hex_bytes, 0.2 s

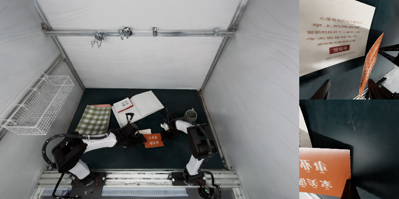R 98 902 351, -46 88 -11, 87 47 17, 0. L -51 867 318, 58 80 13, 78 -59 19, 61. Camera 915, 0 78 63, 100 0 0

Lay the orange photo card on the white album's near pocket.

800800800800800800FFF7EF8038526898167E2568
